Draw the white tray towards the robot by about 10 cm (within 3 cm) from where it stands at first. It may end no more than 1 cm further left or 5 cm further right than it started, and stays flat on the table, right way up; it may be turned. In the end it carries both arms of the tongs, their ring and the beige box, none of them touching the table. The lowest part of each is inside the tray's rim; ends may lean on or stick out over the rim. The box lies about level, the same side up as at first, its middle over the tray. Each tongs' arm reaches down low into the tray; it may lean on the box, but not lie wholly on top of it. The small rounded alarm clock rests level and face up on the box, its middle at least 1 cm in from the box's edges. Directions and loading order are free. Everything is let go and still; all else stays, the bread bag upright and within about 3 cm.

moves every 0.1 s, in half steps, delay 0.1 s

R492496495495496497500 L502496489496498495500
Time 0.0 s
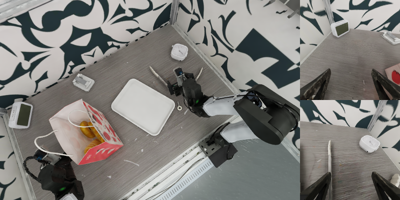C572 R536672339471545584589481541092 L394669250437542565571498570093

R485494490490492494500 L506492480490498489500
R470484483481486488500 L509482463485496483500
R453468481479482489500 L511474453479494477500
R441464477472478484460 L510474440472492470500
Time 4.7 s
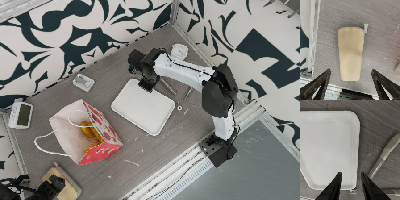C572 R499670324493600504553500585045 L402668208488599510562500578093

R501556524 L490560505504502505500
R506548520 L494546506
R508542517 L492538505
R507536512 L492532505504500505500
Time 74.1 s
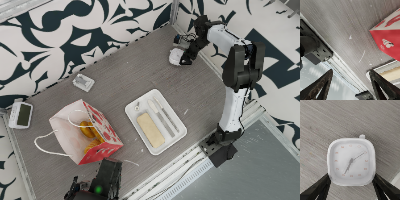C572 R547676371464593509538506592088 L467655216496600499501501600083

R465430428513502506490
R465434428513504506490
R467436426513504506490
R467434426513504506490
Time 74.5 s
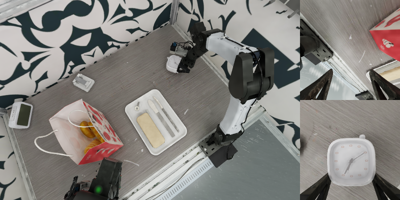C572 R542673357465593509538506592088 L467655216496600499501501600083

R467436429513504506490
R468440427512504508490
R468444425512504508490
R469448423510504506490
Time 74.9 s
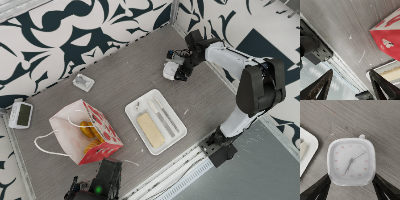C572 R537670344465593510537504593088 L467655216496600499501501600083

R468448425510504506490
R469450426510506506490
R470452424509506508490
R470454424509506508490
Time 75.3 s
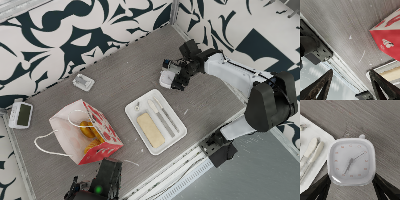C572 R532668331465593511537503593088 L467655216496600499501501600083

R470456424509506508490
R470456424509508508490
R470458424507508507490
R472458425506508509490
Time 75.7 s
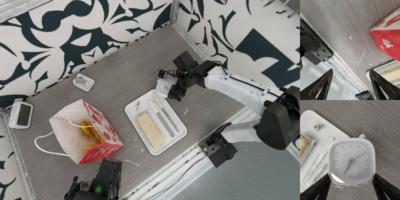C572 R527666317466593511536502593088 L467655216496600499501501600083

R474462426506510509490
R478464424505510508490
R476464423505510508490
R475464424505510508490
